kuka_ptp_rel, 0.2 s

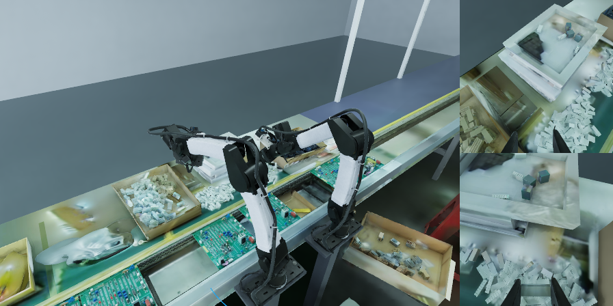R joints -3 94 51 2 -9 -14, 443 -156 110, 76 13 -64, 23 -97 8, 27. L joints 11 113 98 -43 39 45, 497 151 187, 53 -52 -67, -70 -71 0, 33. Camera -310 550 824, 67 -48 -56, -58 -82 0

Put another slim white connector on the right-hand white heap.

R: PTP_REL {A1 0.06, A2 3.51, A3 -2.21, A4 5.38, A5 0.17, A6 0.06}
R: GRIP(21.4)
L: GRIP(31.6)
